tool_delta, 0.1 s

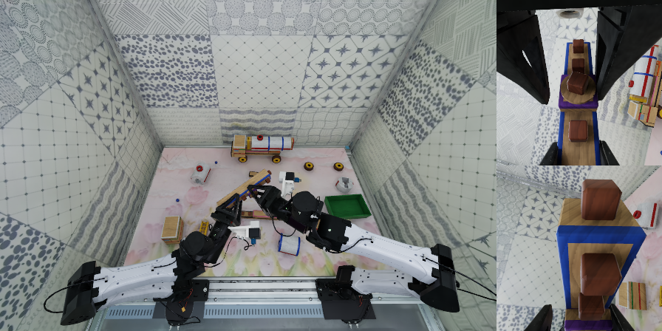R 20 551 339, -77 12 63, 24 96 12, 44. L -33 571 319, 43 -20 88, 21 97 11, 31. Camera 894, 0 78 63, 100 0 0

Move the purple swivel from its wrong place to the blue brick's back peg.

R493501495500499501500 L500498499501501499469
